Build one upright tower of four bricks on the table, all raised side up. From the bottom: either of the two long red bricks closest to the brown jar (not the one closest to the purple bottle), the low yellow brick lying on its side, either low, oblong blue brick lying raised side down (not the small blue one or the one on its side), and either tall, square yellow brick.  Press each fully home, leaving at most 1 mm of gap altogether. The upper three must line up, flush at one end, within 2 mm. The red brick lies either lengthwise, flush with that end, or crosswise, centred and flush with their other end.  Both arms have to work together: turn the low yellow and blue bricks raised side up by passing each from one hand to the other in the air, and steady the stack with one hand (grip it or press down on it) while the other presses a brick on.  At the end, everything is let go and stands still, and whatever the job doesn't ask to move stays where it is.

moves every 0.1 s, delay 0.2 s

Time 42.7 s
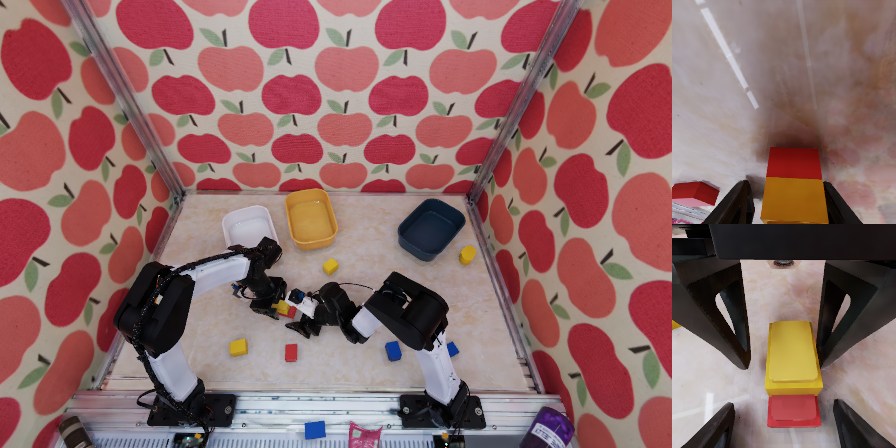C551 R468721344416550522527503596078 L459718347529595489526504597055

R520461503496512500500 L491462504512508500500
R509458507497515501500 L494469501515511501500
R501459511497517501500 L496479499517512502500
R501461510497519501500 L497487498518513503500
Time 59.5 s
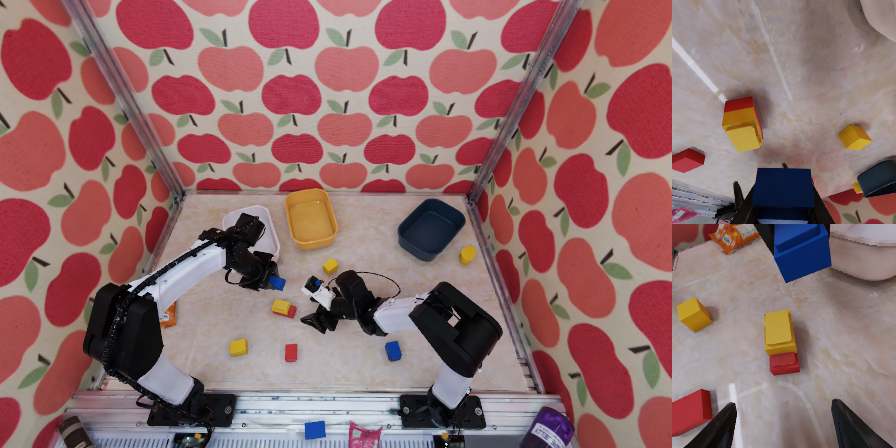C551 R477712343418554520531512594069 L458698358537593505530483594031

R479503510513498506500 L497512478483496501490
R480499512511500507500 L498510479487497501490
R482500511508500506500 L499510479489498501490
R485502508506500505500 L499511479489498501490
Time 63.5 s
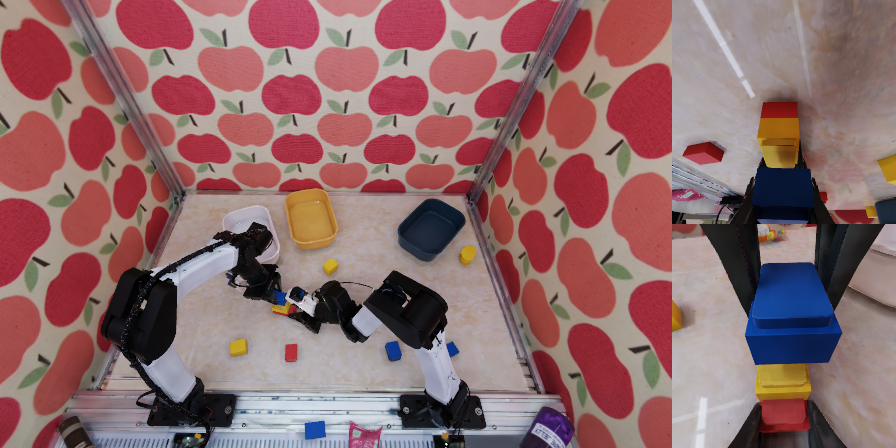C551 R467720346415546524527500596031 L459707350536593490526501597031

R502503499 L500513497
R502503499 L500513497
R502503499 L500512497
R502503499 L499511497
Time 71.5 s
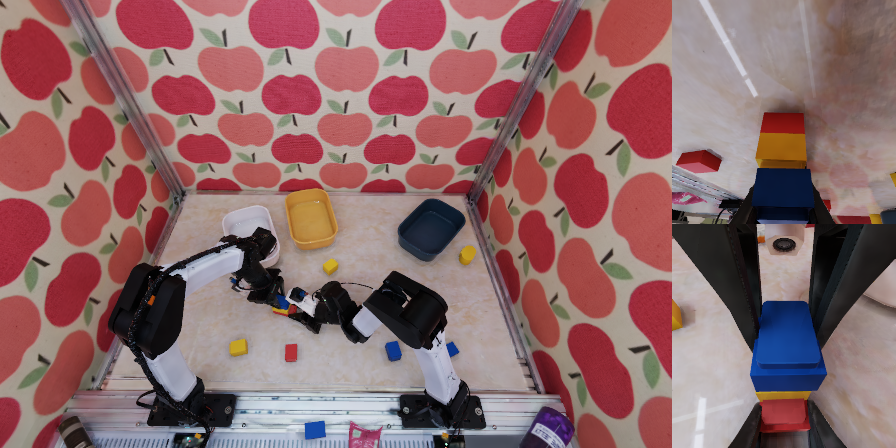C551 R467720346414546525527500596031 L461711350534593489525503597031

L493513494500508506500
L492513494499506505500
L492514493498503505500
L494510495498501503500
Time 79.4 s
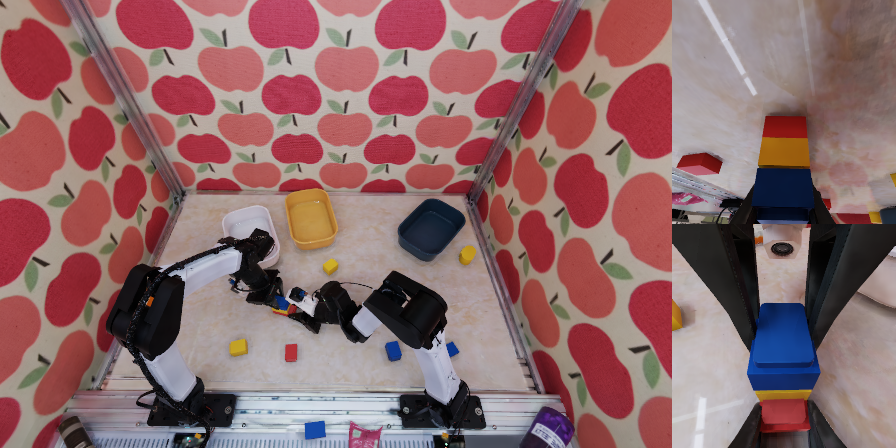C551 R467720346414546524527500596031 L460712349538592488525503597031

L496508496499494511500
L496507496498494509500
L495508496499500506500
L495508495500507504500
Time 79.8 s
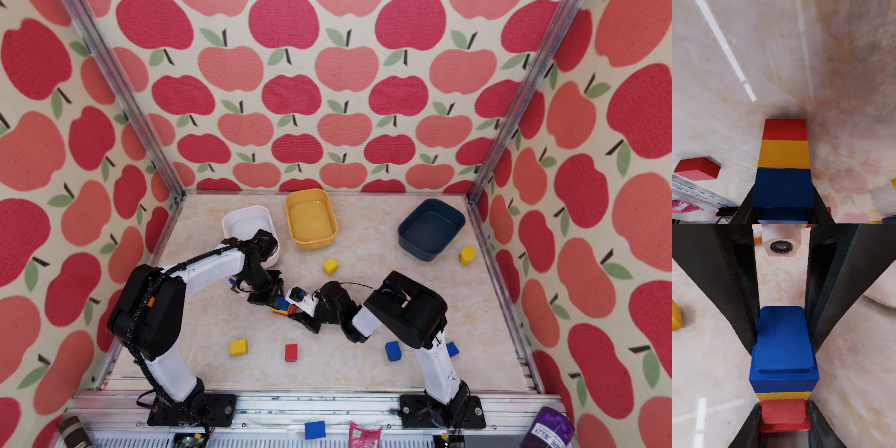C551 R467720346414546524527500596031 L460712349532594490524503597031

L494509495499505503500
L494509494498502504500
L496505496498500501500
L498502498498500499500
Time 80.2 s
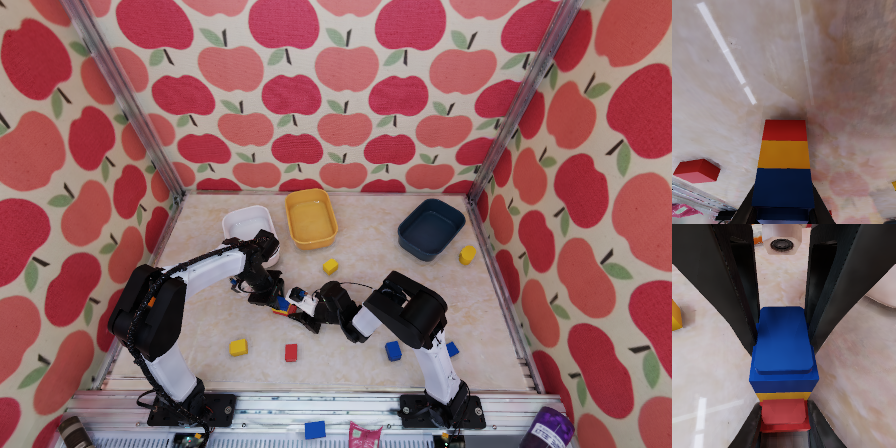C551 R467720346414546524527500596031 L460712349531594490525502597031

L498502498
L498502498
L497502498
L497502498
L497502498
L497502498
L498502497
L499502497
L499502497
L499502497
L499502497
L499502497
L499502497
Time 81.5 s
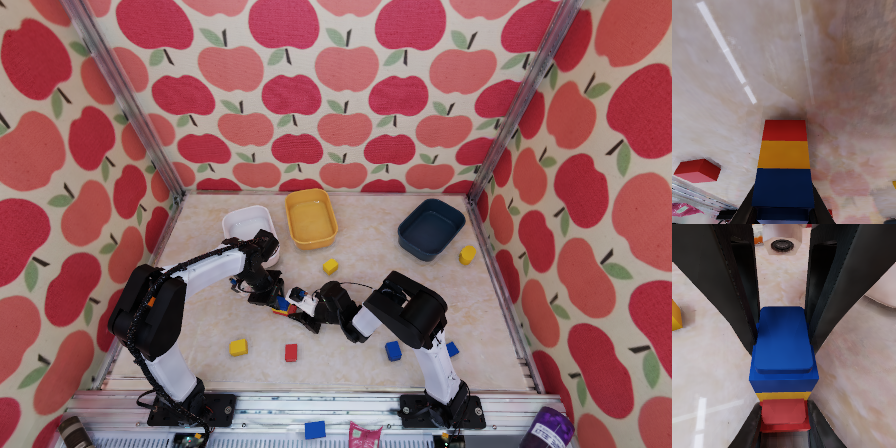C551 R467720346414546524527500596031 L460712349532594489526502597031

R501500499 L499501497
R501499500 L499500497
R501499500499500499537 L499500497499500501525
R501499499499500499537 L499500497499500501525
R499494501500500501523 L499498498500500500516
R501495505 L501493502
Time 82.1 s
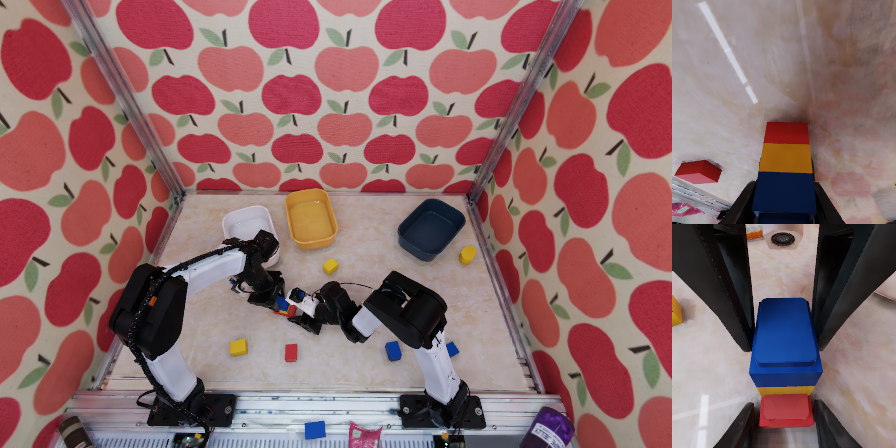C551 R466721345415547522525501597066 L459714348531594487526505596055

R502495505 L502491504503499499500
R502495505 L502491504503499499500
R507489503 L499486504503499499500
R513484500 L497481505503499499500
R516474490500499499500 L494477506503500499500
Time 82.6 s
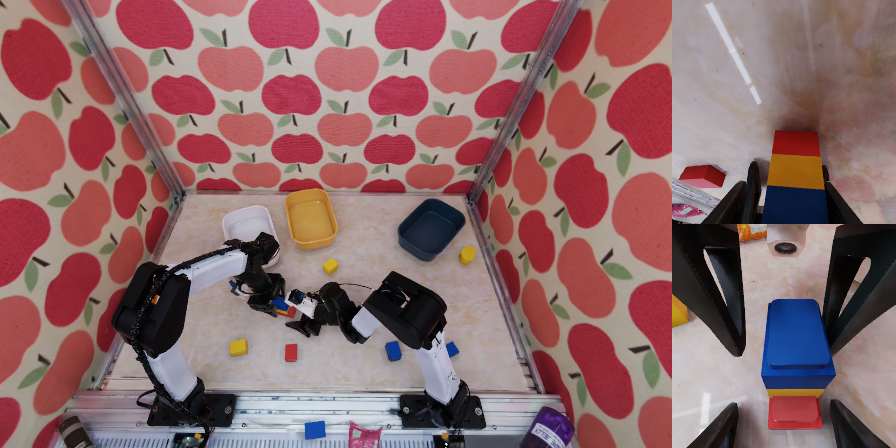C551 R467721345415548522525501597067 L459714348531594486526506596055

R514464481502496499500 L492476508503500499500
R506460481503494500500 L492479507
R490455480506490502500 L488479505503501498500
R475452476508487503500 L484478504503502498500
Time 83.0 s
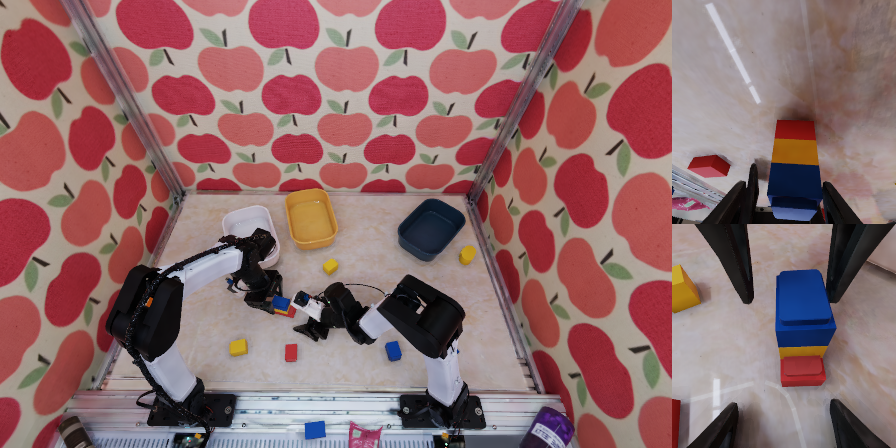C551 R475720339420558518527506596067 L457710349531594487525505597055

R465450470509484503500 L480476506503502497500
R467451483511487507500 L487480505503503497500
R462451490511487507500 L483483503504504496500
R457454492510486505500 L479485501504505495500
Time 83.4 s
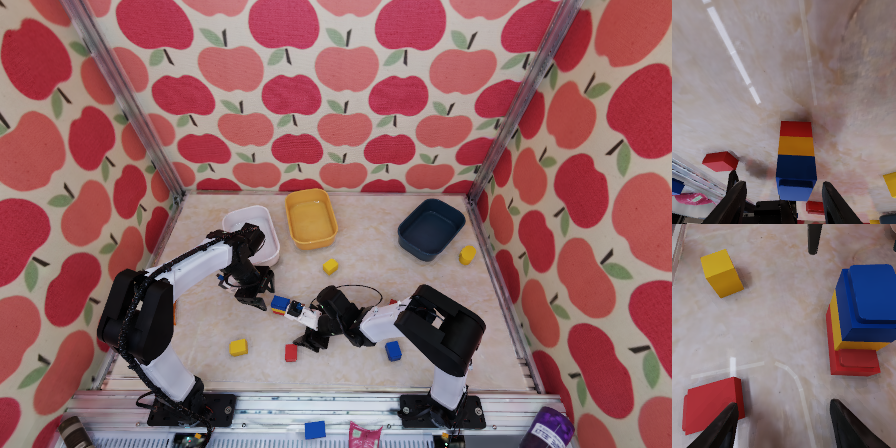C551 R471716328425565507515507599067 L451705350532594488525504597055

R451453492510484505500 L475485502505505495500
R444458492509482505500 L472487499505506495500
R446472494507481502500 L472489496505508494500
R449479496506482501500 L474491494505508494500
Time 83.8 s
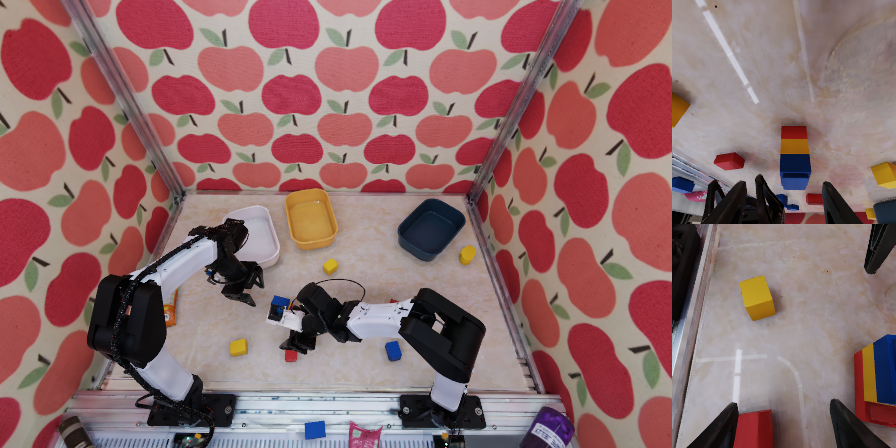C551 R461709325428569499503505600067 L443702351535593491528499596055

R449484493505481503500 L473492492505508494500
R452485490505482505500 L477493491505508494500
R454487489504483506500 L479493491505507495500
R459485491504485508500 L484493492505506495500
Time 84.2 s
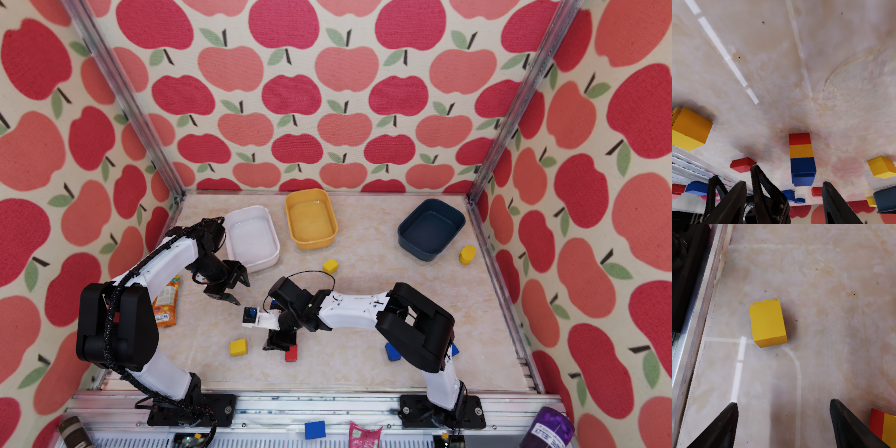C551 R450712324436577490491505599067 L433700350539592493532494595055

R466481495504488511500 L487493492505506496500
R472479498504491513500 L488494493505506496500
R474477499504493514500 L489495493505505496500
R472476500504493515500 L491496494504504496500
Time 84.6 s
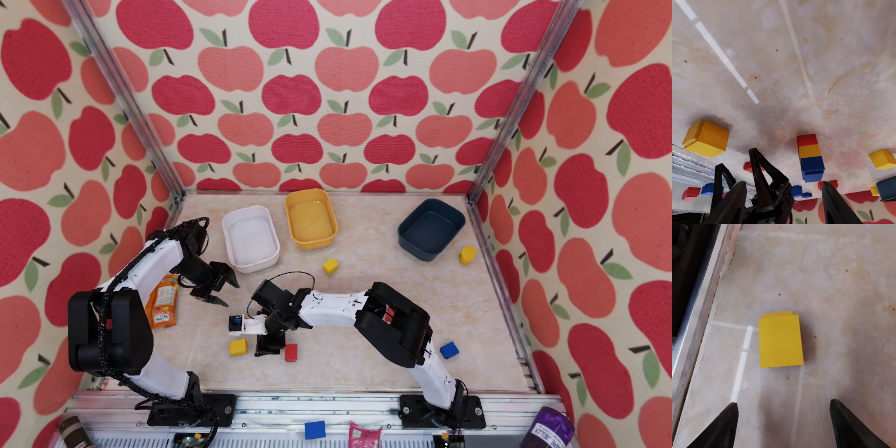C551 R446717321442580484483507598067 L427698348541591495535489593055

R471475501504494516500 L493496495503504497500
R470474501505494516500 L494495496503503497500
R470473501505494517500 L494495496503503497500
R469474501505494517500 L493495496504502497500
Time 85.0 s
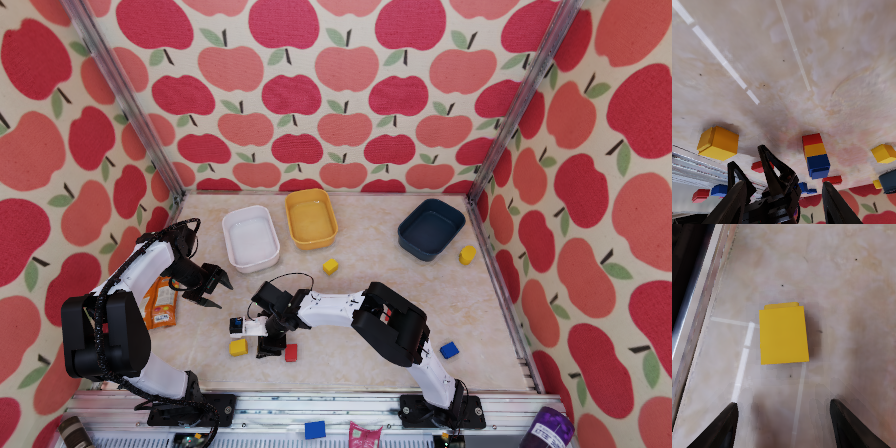C551 R447719321444581484483508598067 L424698347543590496538486592055

R469473502505494517500 L496496496503502497500
R469472503505494517500 L499497497502502498500
R469470503505494518500 L501497498
R469468503505495518500 L502497499
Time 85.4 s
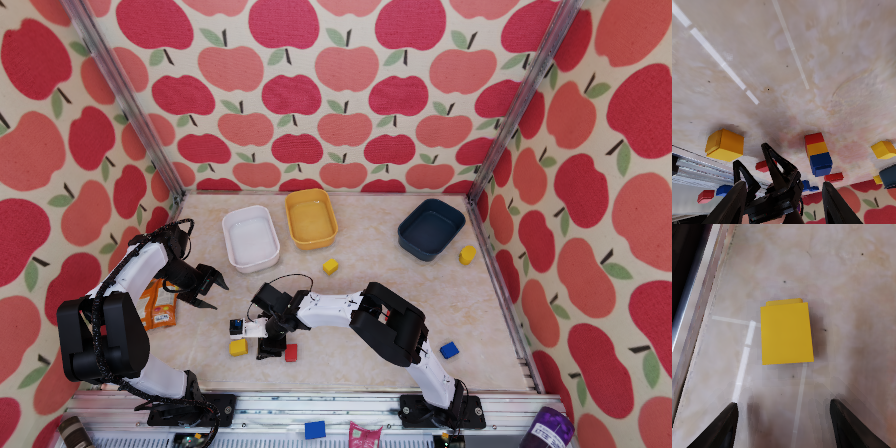C551 R447720320445582483483509598067 L422697346544590497539484591055

R469468503505495518500 L502497499
R469468503505495518500 L502498500
R470469504505495517500 L501498500
R475474504505496515500
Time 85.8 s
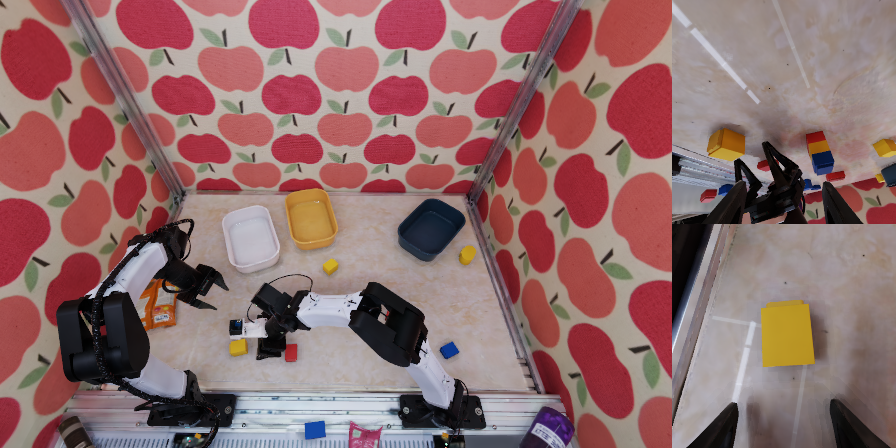C551 R445719320443580482481508598067 L422697346545589497539483590055

R482480504504498512500
R489487504503499508500
R493491503502500505500
R496494502502500503500
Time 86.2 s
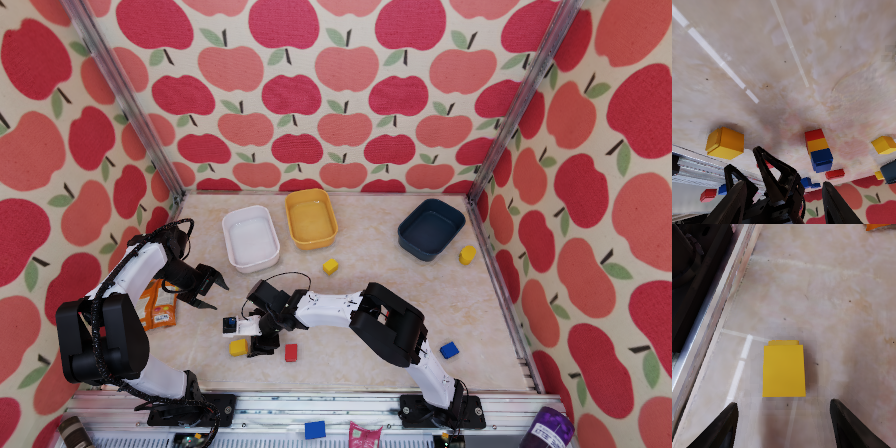C551 R440714321435574482477503597067 L422697346545589498540482590055

R499496502
R500497501
R501498501
R502499500
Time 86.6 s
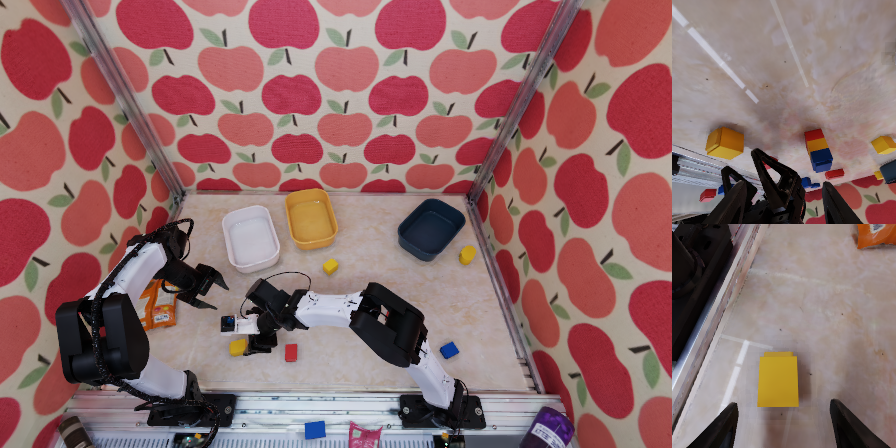C551 R438713321433572483477501597067 L422697346545589498539482590055

R502499500
R502499500
R502499500
R502499500
hold
R502501500
R502502500
